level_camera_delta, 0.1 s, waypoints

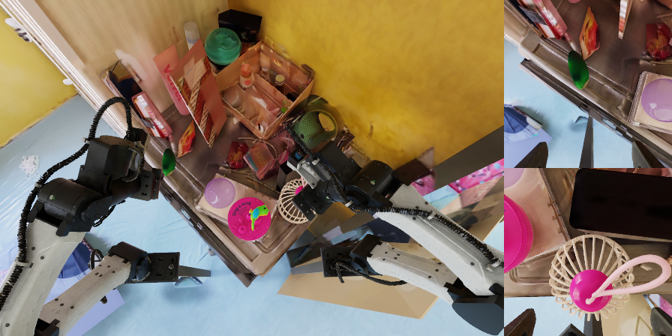R 148 687 204, -24 94 22, 72 2 70, 94. L -251 630 230, 8 85 51, 98 3 -19, 67. Camera 849, 0 93 36, 100 0 0

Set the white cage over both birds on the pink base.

R501504501501501498500 L490499496496507498501
